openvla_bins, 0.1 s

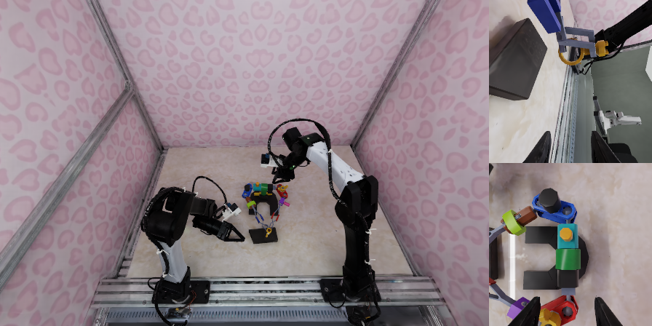R 130 61 878, -48 56 68, 6 -75 66, 48. L -14 295 795, 92 38 -8, 8 -38 -92, 37. Camera 872, -1 -66 -75

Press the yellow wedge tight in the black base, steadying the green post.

128 128 128 128 128 128 132 128 129 128 128 128 128 106
